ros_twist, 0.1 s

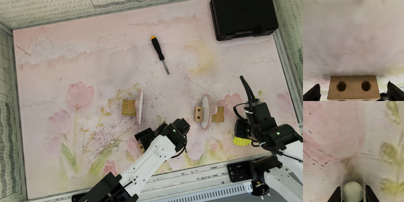R 165 -292 20, 14 -5 -99, -34 -94 0, 32. L 149 96 21, -12 39 -91, -96 -29 1, 89. Camera 216 59 832, 14 -3 -99, -19 -98 0

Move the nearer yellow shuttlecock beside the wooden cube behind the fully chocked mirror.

right_twist: {linear: {x: 0.000, y: 0.000, z: 0.000}, angular: {x: 0.02, y: 0.00, z: 0.03}}
right_gripper: {position: 0.030}
left_twist: {linear: {x: 0.000, y: 0.000, z: 0.000}, angular: {x: 0.00, y: 0.00, z: 0.00}}
left_gripper: {position: 0.090}
